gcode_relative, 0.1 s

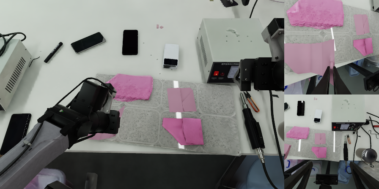R 277 -271 322, 51 1 -86, 2 -100 -1, 92. L 243 98 113, 35 -32 -88, -17 -95 28, 8. Camera 1 3 701, 51 1 -86, 2 -100 0

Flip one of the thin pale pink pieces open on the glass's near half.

T2 G91 G1 X-1.4 Y-11.6 Z-8.0 A2.5 B-0.3 C-0.4 S0.0
